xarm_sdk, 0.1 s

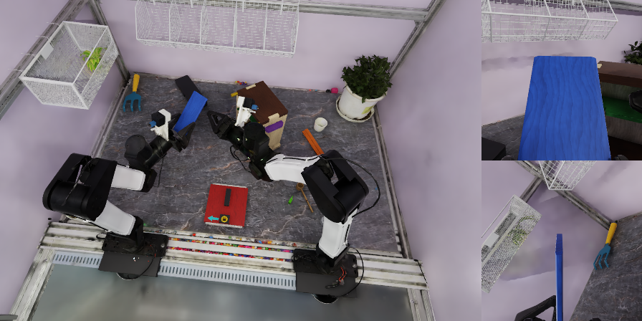R 371 93 238, 63 77 6, 48 -33 -81, 31. L 361 188 206, 84 -53 11, -54 -84 2, 57. Camera -160 -30 888, 50 3 -87, 10 -100 2
right.set_servo_cartesian([371.1, 92.5, 237.9, -86.1, -35.3, -41.5])
right.set_gripper_position(299)
left.set_servo_cartesian([361.2, 188.4, 206.5, 11.6, -83.8, 135.9])
left.set_gripper_position(543)

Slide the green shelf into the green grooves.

right.set_servo_cartesian([365.7, 96.8, 232.3, -86.3, -35.0, -40.9])
right.set_gripper_position(304)
left.set_servo_cartesian([361.1, 188.5, 205.7, 13.5, -84.1, 133.7])
left.set_gripper_position(158)
